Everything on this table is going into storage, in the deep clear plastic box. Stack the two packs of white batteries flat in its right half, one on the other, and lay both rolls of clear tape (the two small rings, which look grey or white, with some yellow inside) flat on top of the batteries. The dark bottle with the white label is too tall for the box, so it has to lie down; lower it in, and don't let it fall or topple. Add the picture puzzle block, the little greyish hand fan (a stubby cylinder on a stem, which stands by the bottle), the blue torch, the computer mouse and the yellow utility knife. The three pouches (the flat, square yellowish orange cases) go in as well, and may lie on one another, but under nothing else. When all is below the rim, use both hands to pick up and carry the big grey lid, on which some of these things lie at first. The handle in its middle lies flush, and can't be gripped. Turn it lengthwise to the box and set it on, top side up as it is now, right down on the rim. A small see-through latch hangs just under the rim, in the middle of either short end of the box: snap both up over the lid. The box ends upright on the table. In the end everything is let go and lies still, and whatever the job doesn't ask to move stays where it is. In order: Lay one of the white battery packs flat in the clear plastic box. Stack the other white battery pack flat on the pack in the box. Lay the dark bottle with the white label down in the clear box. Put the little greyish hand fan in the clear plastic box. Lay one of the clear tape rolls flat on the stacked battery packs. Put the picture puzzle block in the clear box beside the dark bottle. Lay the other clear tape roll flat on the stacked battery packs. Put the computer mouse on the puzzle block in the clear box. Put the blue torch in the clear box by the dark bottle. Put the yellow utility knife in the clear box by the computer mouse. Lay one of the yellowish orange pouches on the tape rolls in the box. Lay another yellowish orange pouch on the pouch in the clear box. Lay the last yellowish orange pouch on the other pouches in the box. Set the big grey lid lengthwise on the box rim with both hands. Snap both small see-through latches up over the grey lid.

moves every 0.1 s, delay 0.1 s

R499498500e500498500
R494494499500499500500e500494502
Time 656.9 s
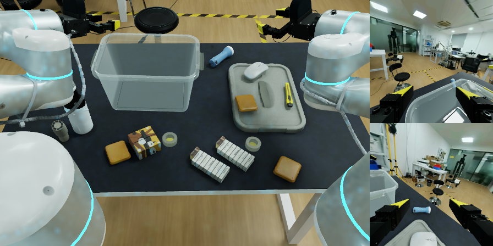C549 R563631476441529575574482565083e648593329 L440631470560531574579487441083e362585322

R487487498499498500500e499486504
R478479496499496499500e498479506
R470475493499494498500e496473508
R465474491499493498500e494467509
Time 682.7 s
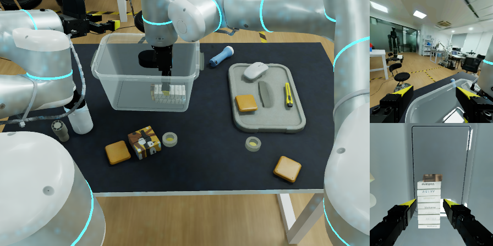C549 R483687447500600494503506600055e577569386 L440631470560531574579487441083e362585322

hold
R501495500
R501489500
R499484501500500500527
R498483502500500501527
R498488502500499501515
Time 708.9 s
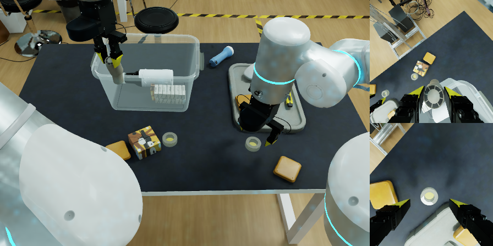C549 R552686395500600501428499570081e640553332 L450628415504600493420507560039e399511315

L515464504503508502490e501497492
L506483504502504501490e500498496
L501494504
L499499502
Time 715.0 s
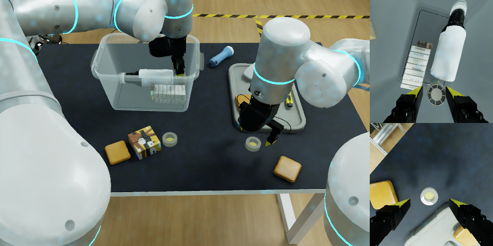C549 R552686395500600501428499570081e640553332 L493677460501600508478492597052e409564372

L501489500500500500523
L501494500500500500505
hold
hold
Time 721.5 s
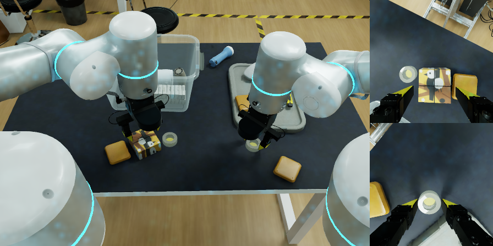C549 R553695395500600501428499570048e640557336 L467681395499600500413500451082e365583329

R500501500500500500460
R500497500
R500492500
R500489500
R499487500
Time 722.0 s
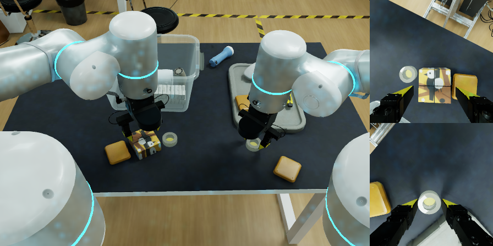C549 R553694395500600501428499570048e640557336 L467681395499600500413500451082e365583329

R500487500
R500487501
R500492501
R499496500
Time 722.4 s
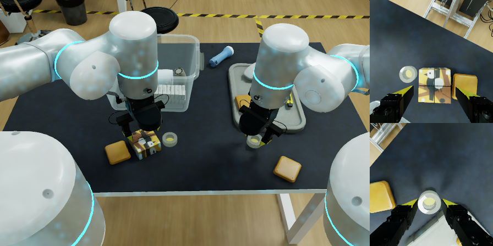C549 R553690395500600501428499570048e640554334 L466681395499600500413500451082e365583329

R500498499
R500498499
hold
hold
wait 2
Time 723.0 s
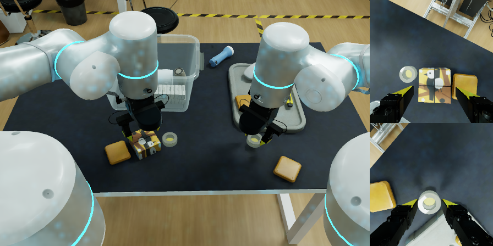C549 R553689395500600501428499570048e639554334 L466681395499600500413500451082e365583329

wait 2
R499497507500501499490e497499505
R496489526501503497490e491498514
R489476552503507496490e483497527
R476460573504509496490e474496539
R460446583504511496490e466496547
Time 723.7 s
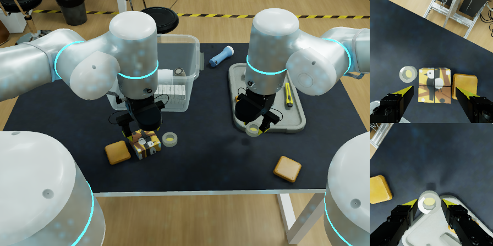C549 R551683406505600501434503575048e635553340 L466681395499600500413500451082e365583329

R442434583505512499490e458498551
R426426573504511502490e454499551
R419425557501511504490e452501547
R417428541499510506490e452503543
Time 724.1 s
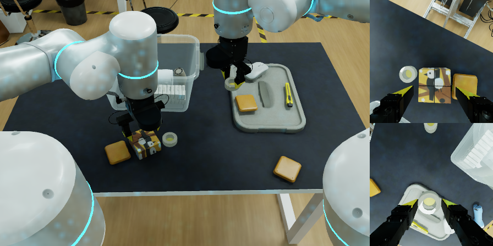C549 R532659432509600501450503586048e621552357 L466681395499600500413500451082e365583329

R424437526498508506490e457504535
R439451515498506505490e465504526
R460469508499503504490e478503516
R481486504e490502507
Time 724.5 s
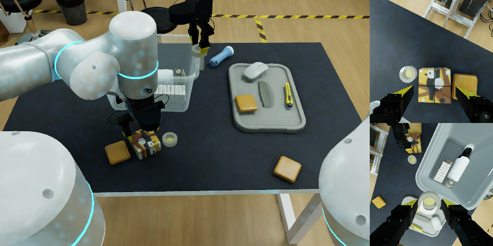C549 R507637440503600497459504591048e606552369 L466681395499600500413500451082e365583329

R495497502
hold
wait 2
R494512503499501501490e495504505
R482541508e483511514
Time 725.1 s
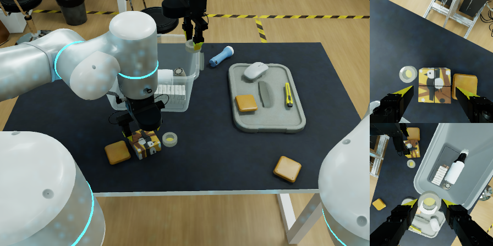C549 R504635441501600497460503591048e603554371 L466681395499600500413500451082e365583329

R472576510498501501490e468519523
R469598506497500499490e458525527
R476595502497500497490e458524525
R485567500498500497490e469518517
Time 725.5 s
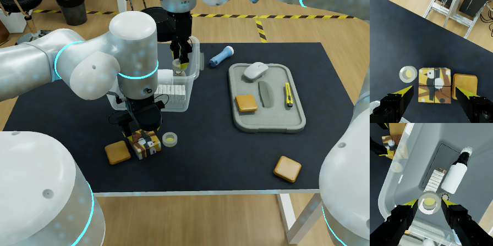C549 R493661446498600496461503592048e594559378 L466681395499600500413500451082e365583329

R495532499e485509507
R499508501
R500500502
hold
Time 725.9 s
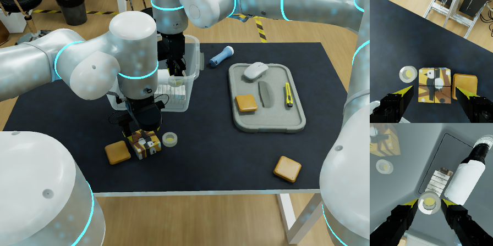C549 R490674446501600495461505592048e587563382 L466681395499600500413500451082e365583329

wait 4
R500505501
R500509501
R500512500
R499512499
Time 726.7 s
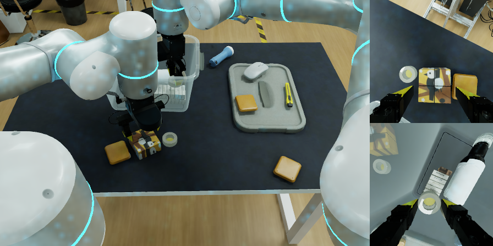C549 R490676447500600495461504592048e586563382 L466681395499600500413500451082e365583329

R499509499
R500508500
R499508500
R499507500
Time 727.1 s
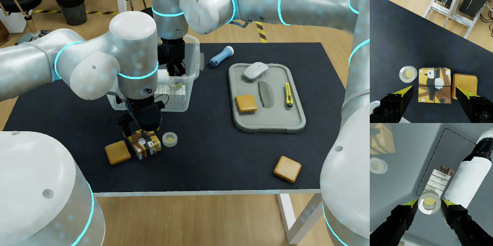C549 R490679447500600495461504592048e585564382 L466681395499600500413500451082e365583329

R499507499
R499506499
R500504499500499500514
R500502499500499500507
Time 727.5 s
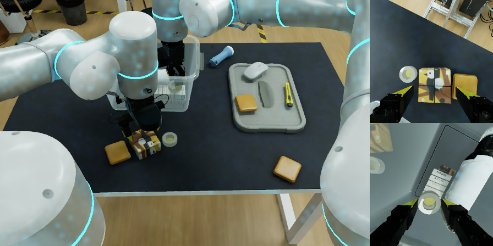C549 R490681447500600495461504592048e584565383 L466681395499600500413500451082e365583329

R499501499500500500505
R500501499
hold
hold
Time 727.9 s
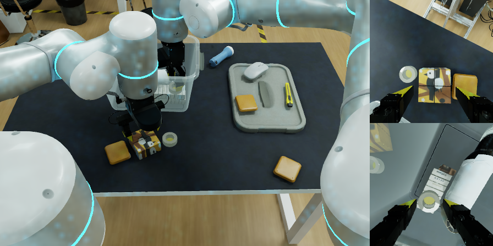C549 R490681447500600495461504592055e584565383 L466681395499600500413500451082e365583329

hold
R499494500
R499489500
R499484502
R500482503
R501488502
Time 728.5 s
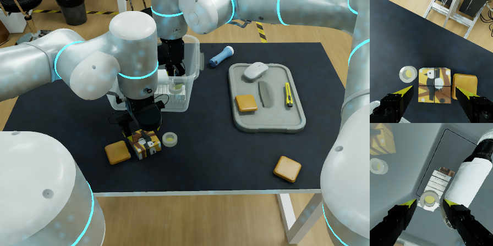C549 R490678447500600495461505592055e585564382 L466681395499600500413500451082e365583329

R501494502
R502499501
hold
hold
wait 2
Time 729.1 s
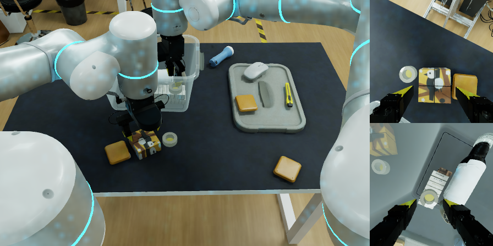C549 R490676447500600495461504592055e586564382 L466681395499600500413500451082e365583329

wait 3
R502490500e504497498
R508464500499499500500e513489493
R514430500e524480486
R519402502502498502500e532472479
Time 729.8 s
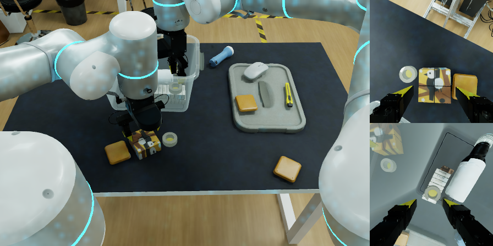C549 R493668445503600493460507591055e589561380 L466681395499600500413500451082e365583329

R522393500504496502500e533469475
R522403497505497501500e528471476
R515433497504498500500e518480483
R505468498e508491492
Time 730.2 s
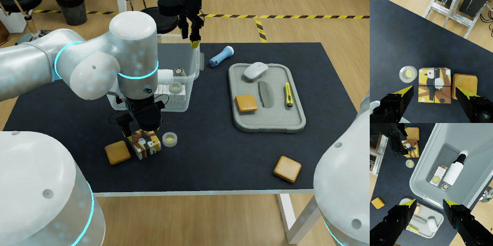C549 R502633444503600496457505590055e599551373 L466681395499600500413500451082e365583329

R500492499
R499501498
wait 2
R504505500501499500500e503499498
R517517501502497498500e509496493
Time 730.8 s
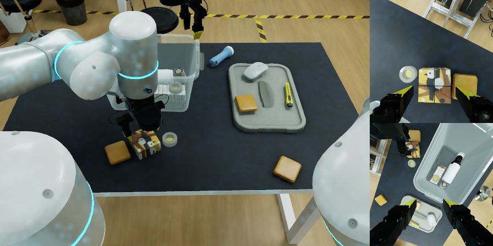C549 R503628444503600498456503590055e601549370 L466681395499600500413500451082e365583329

R537534500503494495500e517492486
R558551496503491493500e524488478
R576563487502489492500e531485470
R591571473501488491500e535482462
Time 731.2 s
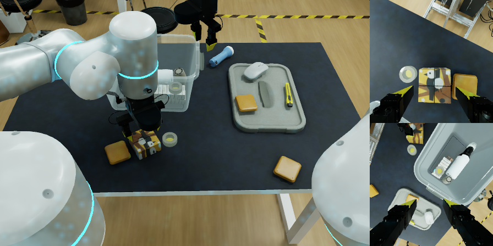C549 R516641445507600504445500584055e608546364 L466681395499600500413500451082e365583329

R600575456499487492500e536480455
R601574436496487494500e535479449
R598569418494488496500e533479444
R585560404493488499500e530479442
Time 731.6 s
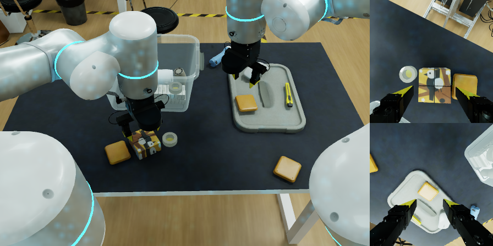C549 R550667429513599508428504569055e620538348 L466681395499600500413500451082e365583329

R568548396493490502500e525481441
R550537395494493505500e520483443
R532525403494495507500e515485448
R518516417495497507500e511488456
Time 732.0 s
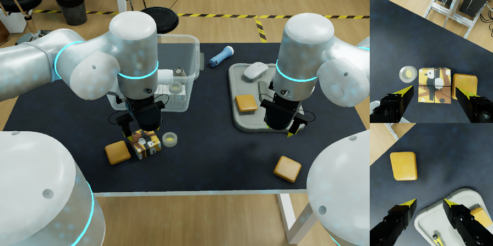C549 R572684394508600504417504556055e629531327 L466681395499600500413500451082e365583329

R508509438497498506500e507492466
R503505461498500504500e504495479
R502502482e501498490
R501500495
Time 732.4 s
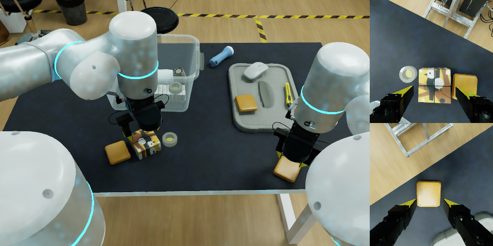C549 R575687373500600501415500553055e632528316 L466681395499600500413500451082e365583329

hold
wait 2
L500505500
L499510500
L499512500
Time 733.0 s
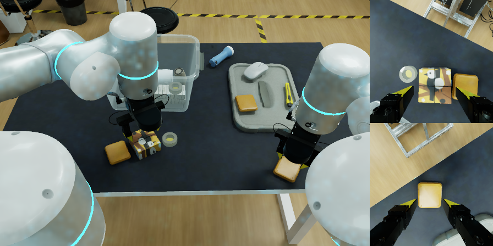C549 R576687373500600501415500553055e632528315 L467682395500600500413500451082e365584329

L499511500
L500510500
L500509499
L500508499
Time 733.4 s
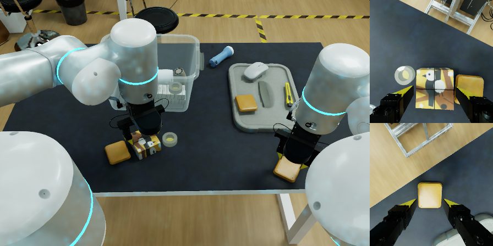C549 R576687372500600501415500553055e632528315 L466686395499600500413500451082e365586329

L499507500
L499507500
L500507500
L500508500
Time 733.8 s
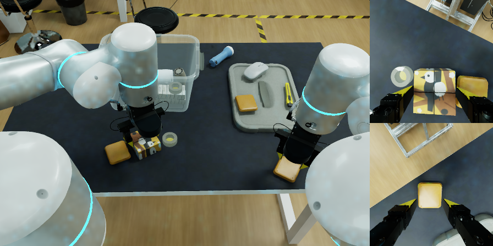C549 R576687372500600501415500553055e632528315 L466689395499600500413500451082e365587330

L500508500
L500505499
L500502499500500500460
L500501500500500500460
